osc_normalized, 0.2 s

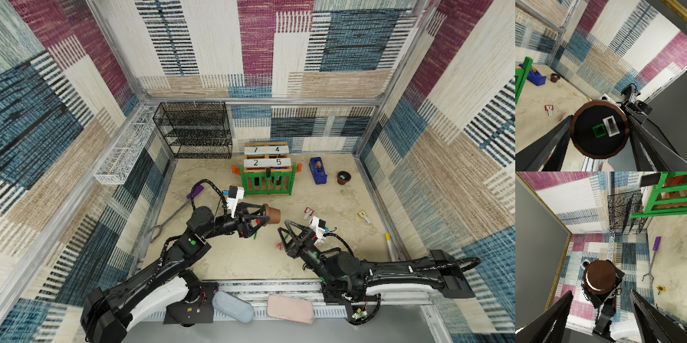R 134 -45 299, 70 67 23, 12 20 -97, 78. L 172 25 324, 24 -97 7, -79 -15 59, 72. Camera -124 30 897, 64 1 -77, -1 -100 -2

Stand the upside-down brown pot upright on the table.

[0.042, -0.042, -0.035, -0.207, -0.076, 0.016, -0.68, 0.053, 0.074, -0.081, 0.048, 0.122, 0.165, 0.34]
